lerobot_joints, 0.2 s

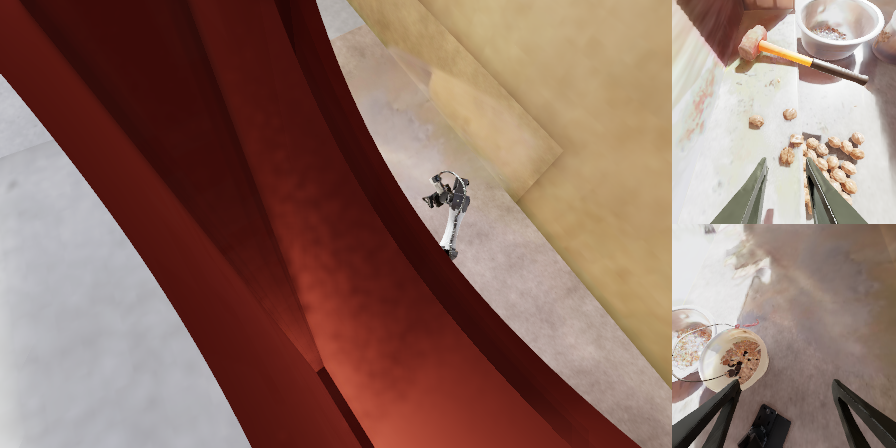R joints -115 70 103 -90 -34 -40, -7 -420 382, 32 -65 -69, -90 -43 -1, 93. L joints 23 129 136 -93 47 87, 450 239 232, 33 -66 -67, -90 -43 -3, 41. Camera 608 384 1904, -7 -43 -90, -99 17 0
{"right_j1.pos": -114.6, "right_j2.pos": 70.3, "right_j3.pos": 103.5, "right_j4.pos": -89.9, "right_j5.pos": -34.1, "right_j6.pos": -39.6, "right_grip.pos": 100, "left_j1.pos": 23.5, "left_j2.pos": 129.4, "left_j3.pos": 135.9, "left_j4.pos": -92.5, "left_j5.pos": 47.3, "left_j6.pos": 86.6, "left_grip.pos": 44}

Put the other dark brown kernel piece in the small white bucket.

{"right_j1.pos": -114.6, "right_j2.pos": 70.3, "right_j3.pos": 103.5, "right_j4.pos": -89.9, "right_j5.pos": -34.1, "right_j6.pos": -39.6, "right_grip.pos": 100, "left_j1.pos": 24.5, "left_j2.pos": 134.2, "left_j3.pos": 140.2, "left_j4.pos": -96.2, "left_j5.pos": 47.1, "left_j6.pos": 88.9, "left_grip.pos": 44}
